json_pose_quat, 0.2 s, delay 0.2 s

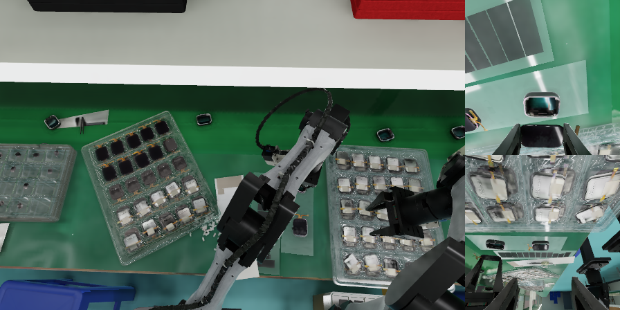R 230 -242 127, -1 50 -87, -100 0 1, 53. L 361 -103 58, -1 0 -100, 95 -32 -1, 42. Camera 41 58 836, 44 3 -90, 3 -100 -2
{"right": {"position": [0.230, -0.242, 0.127], "rotation": [0.179, -0.683, 0.684, 0.185], "gripper": 0.053}, "left": {"position": [0.361, -0.103, 0.058], "rotation": [0.002, -0.812, -0.584, 0.002], "gripper": 0.042}}

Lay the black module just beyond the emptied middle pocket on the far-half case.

{"right": {"rotation": [0.179, -0.683, 0.684, 0.184], "gripper": 0.054}, "left": {"position": [0.361, -0.097, 0.041], "rotation": [0.006, -0.812, -0.584, 0.002], "gripper": 0.038}}
